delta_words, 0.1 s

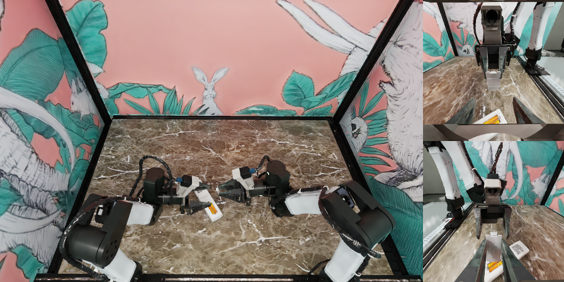R 38 715 367, -100 6 -6, -6 2 100, 24. L -11 742 363, 99 11 7, 7 -3 -100, 63. Camera 881, 0 78 63, 100 0 0

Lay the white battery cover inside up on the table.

R right 0 tipaway 0 close 5 L up 1 away 2 tipaway 0 close 1
